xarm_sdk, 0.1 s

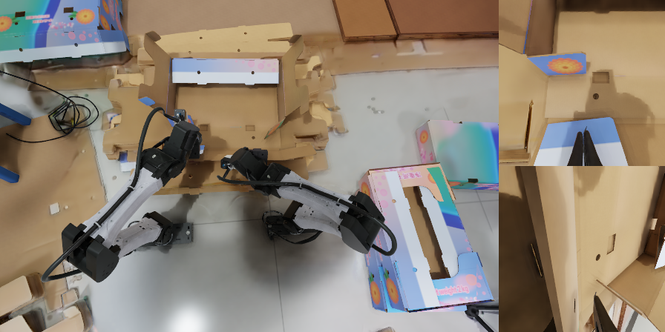R 231 -107 129, 74 -3 -67, 67 -7 74, 23. L 270 117 194, 69 -3 -72, -6 -100 -2, 0. Camera -151 -29 1017, 36 -6 -93, -8 -100 3
right.set_servo_cartesian([231.4, -107.4, 128.7, 132.4, -1.7, 86.2])
right.set_gripper_position(209)
left.set_servo_cartesian([269.6, 116.5, 194.1, -178.8, -43.6, -4.1])
left.set_gripper_position(0)

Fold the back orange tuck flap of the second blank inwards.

right.set_servo_cartesian([211.1, -110.1, 142.1, 133.0, -0.4, 86.3])
right.set_gripper_position(212)
left.set_servo_cartesian([269.5, 116.3, 194.1, -178.8, -43.6, -4.1])
